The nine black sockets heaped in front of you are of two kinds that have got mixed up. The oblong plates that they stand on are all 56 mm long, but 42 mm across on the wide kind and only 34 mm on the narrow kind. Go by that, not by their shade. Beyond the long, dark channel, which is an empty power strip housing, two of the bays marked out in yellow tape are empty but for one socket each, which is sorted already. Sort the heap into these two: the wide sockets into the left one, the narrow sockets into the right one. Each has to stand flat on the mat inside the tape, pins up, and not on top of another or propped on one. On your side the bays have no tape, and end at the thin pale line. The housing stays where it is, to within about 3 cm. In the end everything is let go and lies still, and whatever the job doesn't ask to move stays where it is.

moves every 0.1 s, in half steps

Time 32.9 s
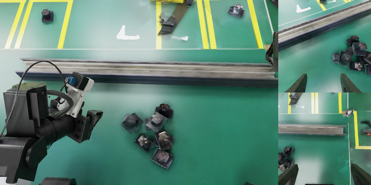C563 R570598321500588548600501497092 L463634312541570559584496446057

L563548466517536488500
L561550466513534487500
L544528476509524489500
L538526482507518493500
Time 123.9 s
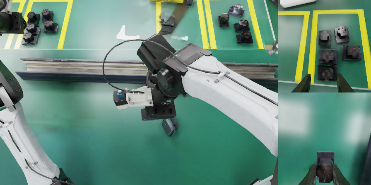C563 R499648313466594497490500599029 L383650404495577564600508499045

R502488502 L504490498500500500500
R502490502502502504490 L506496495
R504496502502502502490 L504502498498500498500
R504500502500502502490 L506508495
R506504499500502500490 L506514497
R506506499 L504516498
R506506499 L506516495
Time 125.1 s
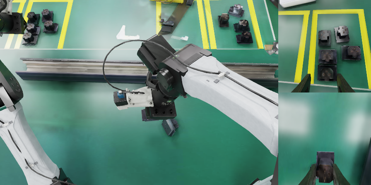C563 R499648313466594497490500599029 L383650404495577564600507499045

R506504497 L504512496
R506504497 L504510498
R506504497 L504510498
R504504498 L502510498
R504504498 L502510498
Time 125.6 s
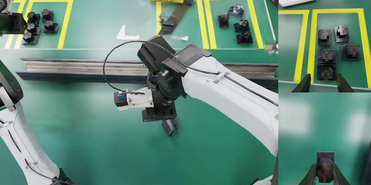C563 R499648313467594496490500599029 L383650403495577564600507499045

R504500500 L502510498
L502510498
L502510498
L502510498
L502510498
L502510498
L502508498
L502506500
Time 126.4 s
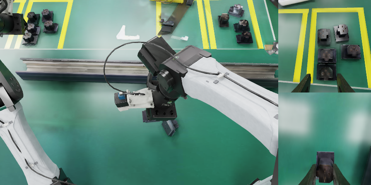C563 R499649312467594496490501599029 L384651403496577563600507498045

R502496502 L502504500
R500496500 L502504500
R500496500 L500504500
R500496500 L500504500
R500496500 L502504500
R500496500 L500504500
R500496500 L502504500
R500496500 L502504500
R498496500
hold
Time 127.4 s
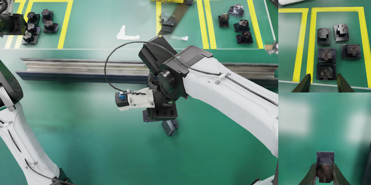C563 R499649313466594497490500600029 L384651403496578563600507498045

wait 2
R506490516498504502490 L510474497502498502500
R513480531498508504490 L519448492506498503500
R527472550498518504490 L526442475506498503500
R530466563501524506490 L533424467511498507500
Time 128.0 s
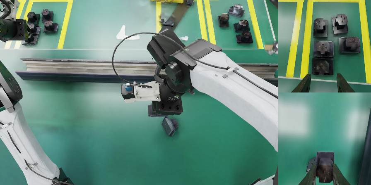C563 R504646317466594499498500600029 L386655399498580560600504499045

R535472569500528504490 L537412466513498509500
R541480568498530502490 L539416466513500509500
R525490548498520500490 L524434481511498509500
R527496548496522500490 L518446482509498509500
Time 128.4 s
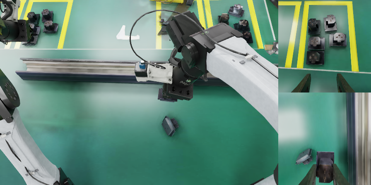C563 R511643326465594506513499599029 L392649393498579562600504499045

R532496555496526498490 L518452482507498509500
R543494572498534500490 L520448478507498507500
R546494578500538500490 L517438484511498509500
R548498576500540500490 L511434491511498511500
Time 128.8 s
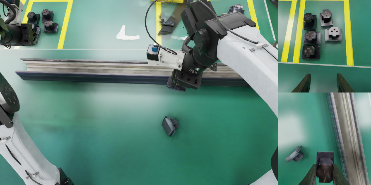C563 R519641335466593512531499595029 L395649389498579561600504498045

R548498578500540502490 L509440491511498509500
R548500578500542502490 L507444493509498509500
R548502578500544502490 L507448493509496509500
R548504578498546500490 L508448495509498509500
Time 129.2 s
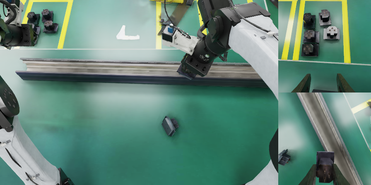C563 R527641346469593520552498586029 L397648387498579561600504499045

R550504577498546500490 L508446495509498509500
R552506579498548502490 L506446495509498509500
R552508577498548502490 L506446495509498509500
R554510577498548502490 L498462498507498507500
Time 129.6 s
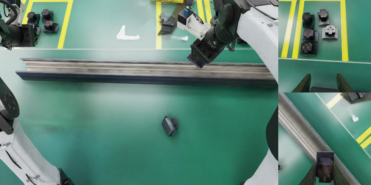C563 R535641356474593527571499570029 L398647386498579561600504499045

R554512577498548500490 L492478503505500506500
R554514577500548500490 L490478505505500506500
R554514577500548500490 L492478505505500506500
R556518573498548500490 L494476505505500506500
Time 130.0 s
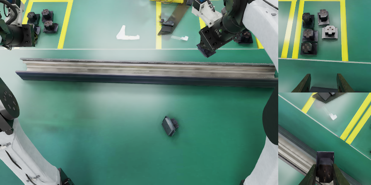C563 R544642367481592533586500551029 L398647386498579561600504499045

R558520573496546500490 L494476505505500506500
R560524572496546500490 L492476505505500506500
R559526570496544500490 L492476505505500506500
R559530566496542500490 L494478505505500506500
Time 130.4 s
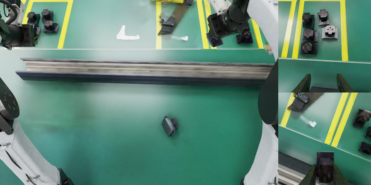C563 R552644378487592537595501531029 L398647386498579561600504499045

R557532567496542500490 L494476505505500506500
R557534567496540500490 L494478505505500506500
R557536567498538500490 L494478505505500506500
R541532546498526498490 L494478505505500506500
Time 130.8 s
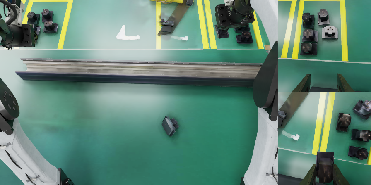C563 R560647388493592539599502512029 L398647386498579561600504499045

R536534539496522498490 L494476505505500506500
R532532537496518498490 L494478505505500506500
R532534541498518498490 L492478505505500506500
R529534529496514498490 L492478505505500506500
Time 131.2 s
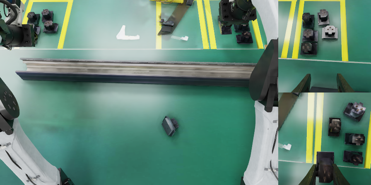C563 R565649393496592539600503503029 L398647386498579561600504499045

R522536524496508498490 L494478505505500506500
R518534522 L494476505505500506500
R516534520 L494478505505500506500
R514534519 L494478505505500506500
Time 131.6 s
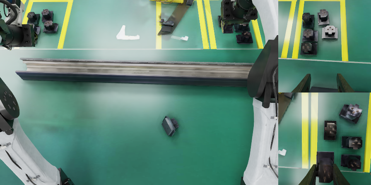C563 R567651396497592539600503501029 L398647386498579561600504499045

R512534517 L492478505505500506500
R507524511 L492478505505500506500
R503516506 L494478505505500506500
R500510504500498498490 L494478505505500506500
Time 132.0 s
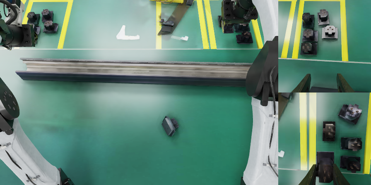C563 R567652397497592538600503500029 L398647386498579561600504499045

R501512506 L494478505505500506500
R500516502 L492478505505500506500
R500516498 L494478505505500506500
R500514500 L494478505505500506500
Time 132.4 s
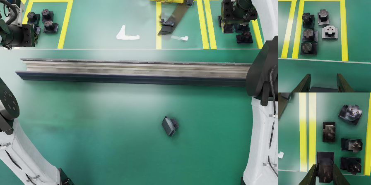C563 R567653397497592539600503500029 L398647386498579561600504499045

R500510500 L494478505505500506500
R500508502 L492478505505500506500
R500510500 L492478505505500506500
R500508500 L494478505505500506500
R500508500 L494478505505500506500
R500508500 L494478505505500506500
R500508500 L492478505505500506500
R500508500 L492478505505500506500
R500508500 L494478505505500506500
R500508500 L494478505505500506500
R508536497492500499490 L494478505505500506500
R516566494486502499490 L494478505505500506500
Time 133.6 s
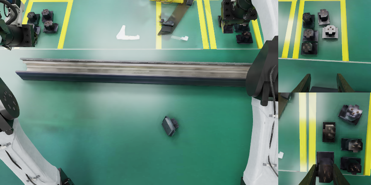C563 R568653397497592538600503500029 L398647386497579561600505499045

R516568494486502499490 L494478505504500504500
R515580492484502500490 L494478505504500504500
R513576491484502500490 L494478505504500504500
R509570491486502499490 L496478504504500504500
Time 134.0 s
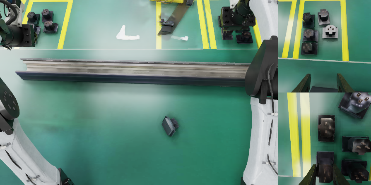C563 R569662396497594533600503499029 L398647386497579561600505498045

R505568491486500499490 L496478504504500504500
R505558491488500499490 L496478504504500504500
R505548493490500499490 L496478504504500504500
R502524498494500499514 L496478504504500504500
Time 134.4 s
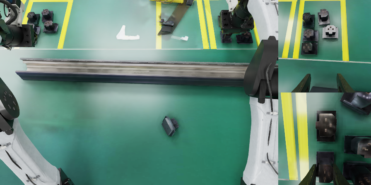C563 R569665396497595531600503499029 L398647386497579561600505498045

R498502502500500498512 L496478504504500504500
R498502502500500498510 L496478504504498504500
L498482504
L498490502
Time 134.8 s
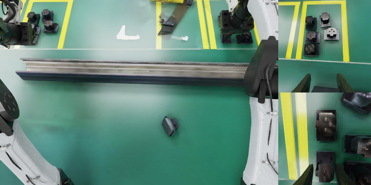C563 R569665396497595531600503499040 L397645387495578562600507499045

hold
R499470506506498497500
R501436510514498497500
R494416503514498497500
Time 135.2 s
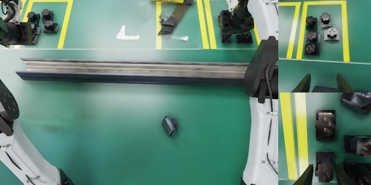C563 R569664396498595531600503499040 L397644387495578562600507499045

R485398495514498497500
R478394476510504499500
R468404461508508501500
R456430438498514504500
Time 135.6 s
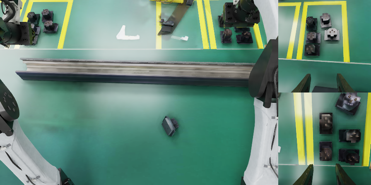C563 R568652391499594533600502497040 L397644387495578562600507499045

R448454427493520507500
R459472448493516507500
R461478448493520507500
R462480438489524509500
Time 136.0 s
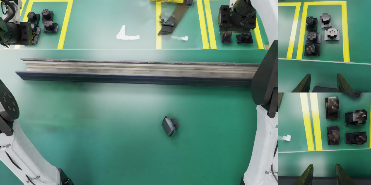C563 R562649382499596528599505488040 L397644387495578562600507499045

R450478425485528514500
R440474424488530517500
R452474446493524513500
R454480444491526513505
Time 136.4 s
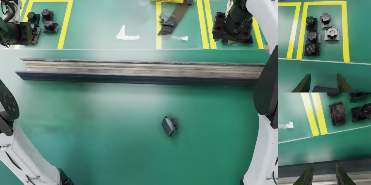C563 R556647372498598521596508475041 L397644387495578562600507499045

R453486434487530515505
R446490421482534518507
R440488420482536518505
R438488420482538518506
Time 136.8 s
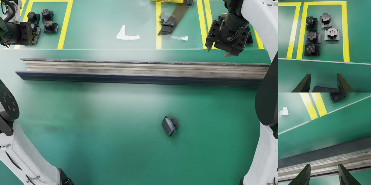C563 R550648360495599512591509459050 L397644387495578562600507499045

R439490418482540520500
R439492418480540520506
R441494417480542520500
R440496420480540520500
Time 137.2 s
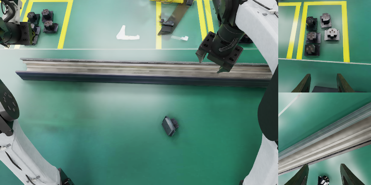C563 R543648348489599503581510442056 L397644387495578562600507499045

R438498422482540520500
R438498422482540520500
R438500422480540520500
R440502422482538518500
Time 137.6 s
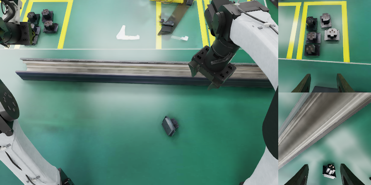C563 R535650336482598495568509427057 L397644387495578562600507499045

R440504422482538518500
R440506420480536518500
R440508422480534518500
R456504446485526514500
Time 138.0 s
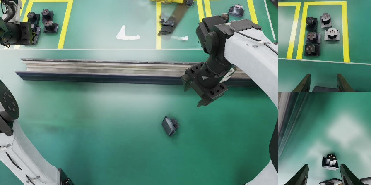C563 R528652325475596490554506416057 L397644387495578562600507499045

R459504450487522511500
R461506454489520511500
R461506448489516509500
R470502461491514509500
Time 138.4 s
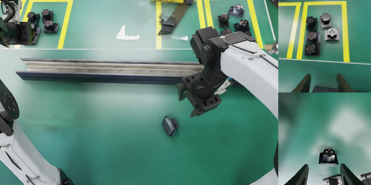C563 R524654319471595488547503412057 L397644387495578562600507499045

R475504468493512507500
R477508472493510507500
R477508472493508507500
R477506474493506507500
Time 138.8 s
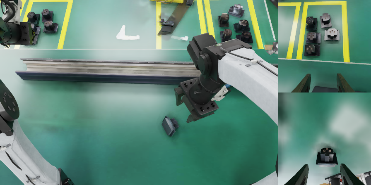C563 R522656316469594487542502409057 L397644387495578562600507499045

R479504476495506507500
R482502480497504506500
R490502485494502505500
R495504490494502503500
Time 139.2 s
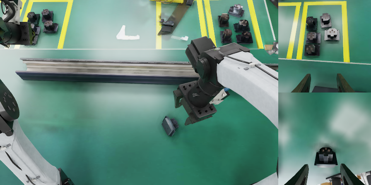C563 R521657315468594487541501409057 L397644387495578562600507499045

R497504492
R495504490
R495504492
R495504492
R497504492
R497504492
R495504490
R495504490
R495504490
R495504492
R495504490
R495504492
R497504492
R495504492
R486522481490500503500
R477540472486500505500
R475556466484498506500
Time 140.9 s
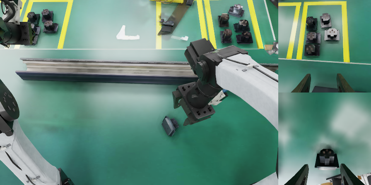C563 R520660314467594488541502409057 L397644387495578562600507499045

R472562465482498504500
R477554470484500504500
R479544472488500503500
R483534476488500501500
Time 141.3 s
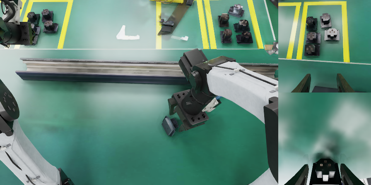C563 R517667313466593485541500409057 L397644387495578562600507499045

R485526475488500501500
R495514486494500501460
R500504496500500500460
R500502498500500500465
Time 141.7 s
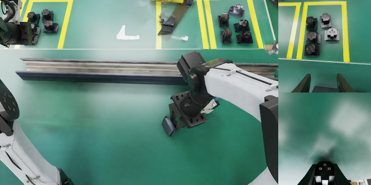C563 R516668312466593484541500409032 L397644387495578562600507499045

R500502496498500500470
R500502496498500500470
R500502496498500500470
R496480502502500502490
R493458509504500504490
R493434511506500503490
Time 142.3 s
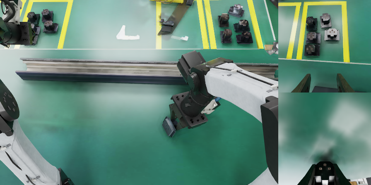C563 R517666311467593483541498409032 L397644387495578562600507499045

R491416515509500505490
R492414517511500505490
R491422513509500505490
R493452509504500504490
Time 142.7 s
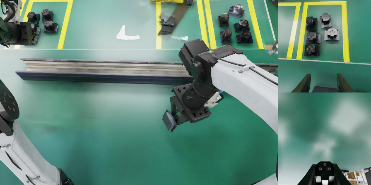C563 R516655312466593485541501409032 L397644387495578562600507499045

R494478505
R496496500498500500490
R498500496
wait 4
R495494494506498495490
R493488489513494489490
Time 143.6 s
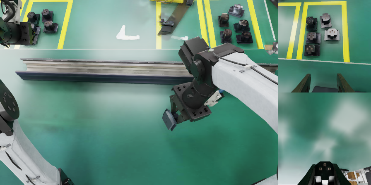C563 R516655312467593486542501409032 L397644387495578562600507499045

R493484489524490479490
R499480490531486473490
R506486495535486468490
R510492499535486466490
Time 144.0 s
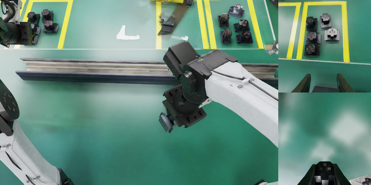C563 R513651310478598497551509414032 L397644387495578562600507499045

R512494499537488464490
R512494501539488464490
R512494503541488466490
R513496505541488466490
